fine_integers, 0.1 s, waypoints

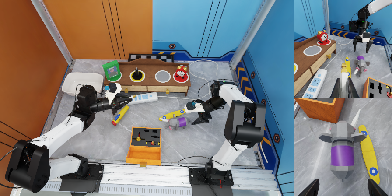R 273 -227 92, -14 62 -77, 97 22 0, 74. L 284 83 236, 36 -92 -16, -93 -37 4, 12. Camera -134 -26 905, 54 4 -84, 4 -100 -2
27321,-22692,9215,-15830,-19845,-5718,7377,28429,8330,23608,16310,-10587,13559,1191

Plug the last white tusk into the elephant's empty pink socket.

27046,-21989,8251,-15866,-19747,-5641,7421,28364,8419,23609,16256,-10596,13552,0
